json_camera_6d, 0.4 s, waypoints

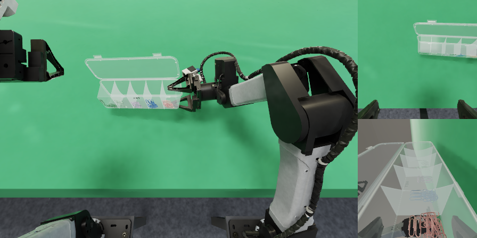R -19 -75 575, -99 12 3, 9 51 86, 81. L -268 -88 322, 1 -2 100, 100 -1 -1, 93. Camera 568, 1 -46 -89
{"right": {"position": [-0.019, -0.075, 0.575], "rotation": [-0.083, -0.853, 0.515, 0.090, 0.508, 0.857], "gripper": 0.081}, "left": {"position": [-0.268, -0.088, 0.322], "rotation": [-0.010, -1.000, -0.024, 1.000, -0.010, -0.005], "gripper": 0.093}}

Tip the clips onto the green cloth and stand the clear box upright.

{"right": {"position": [-0.019, -0.079, 0.591], "rotation": [-0.045, -0.763, 0.645, 0.085, 0.640, 0.764], "gripper": 0.070}, "left": {"position": [-0.268, -0.088, 0.322], "rotation": [-0.010, -1.000, -0.024, 1.000, -0.010, -0.005], "gripper": 0.093}}
